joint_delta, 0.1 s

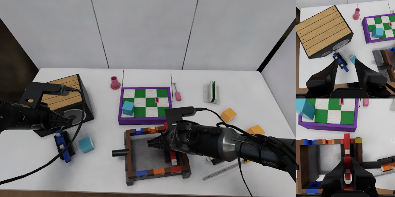R joints 55 92 -49 -28 39 67, 235 -88 92, 34 3 -94, 12 -99 1, 16. L joints -9 63 -43 4 45 -4, 263 272 182, 45 -6 -89, -13 -99 0, 49. Camera 3 -16 637, 61 1 -79, 1 -100 0

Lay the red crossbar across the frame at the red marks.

R507493510498500505484 L500500500500500500501
